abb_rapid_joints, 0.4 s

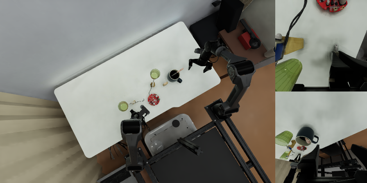R joints -18 122 -70 11 64 16, 297 -350 151, -28 25 -93, -65 -76 -1, 99. L joints -26 130 -34 34 -17 14, 218 145 16, 7 -26 -96, -97 -25 -1, 12. Camera 225 162 1258, 13 -7 -99, -50 -87 0
T_ROB_R: MoveAbsJ [-17.5,122.2,-70.1,11.0,63.8,15.8], vmax, fine, tool0;
T_ROB_R: g_MoveTo 98.7;
T_ROB_L: MoveAbsJ [-25.9,130.1,-34.3,34.0,-16.8,14.1], vmax, fine, tool0;
T_ROB_L: g_MoveTo 12.0;

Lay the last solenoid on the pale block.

T_ROB_R: g_MoveTo 99.8;
T_ROB_L: MoveAbsJ [-35.0,115.8,-34.3,28.4,-6.0,15.6], vmax, fine, tool0;
T_ROB_L: g_MoveTo 0.0;
